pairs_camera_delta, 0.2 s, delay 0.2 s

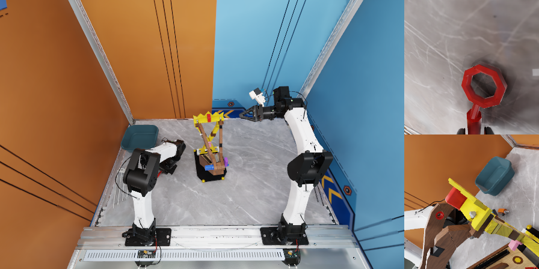R 186 -88 772, -95 8 29, 29 2 96, 38. L -233 211 944, -53 55 65, 80 59 14, 15. Camera 876, -1 -64 -76

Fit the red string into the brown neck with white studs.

R: position x=+0 y=+0 z=+0 rotation rx=+0.1 ry=-0.1 rz=+0.0 grip=+1 | L: position x=+0 y=+0 z=+1 rotation rx=-0.6 ry=+1.1 rz=-0.9 grip=-1
